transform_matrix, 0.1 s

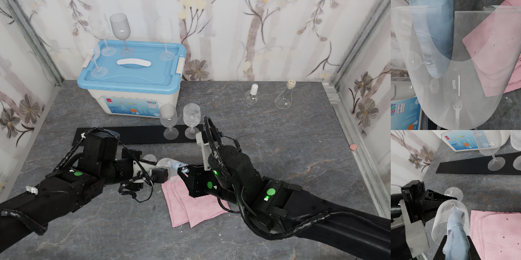R 257 32 166, 50 69 -52, 38 -72 -58, 21. L 303 121 106, 47 -61 -64, -79 5 -61, 6. Camera -6 -2 712, 58 2 -81, 2 -100 -1
right matrix: 0.776 0.383 0.501 0.257 -0.090 -0.719 0.689 0.032 0.625 -0.579 -0.524 0.166; gripper: 0.021
left matrix: -0.403 -0.788 0.465 0.303 -0.794 0.048 -0.606 0.121 0.456 -0.614 -0.645 0.106; gripper: 0.006

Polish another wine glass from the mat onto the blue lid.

right matrix: 0.452 0.712 0.537 0.272 0.315 -0.691 0.651 0.014 0.834 -0.125 -0.537 0.159; gripper: 0.000
left matrix: -0.407 -0.784 0.470 0.304 -0.793 0.047 -0.608 0.121 0.454 -0.619 -0.640 0.108; gripper: 0.000
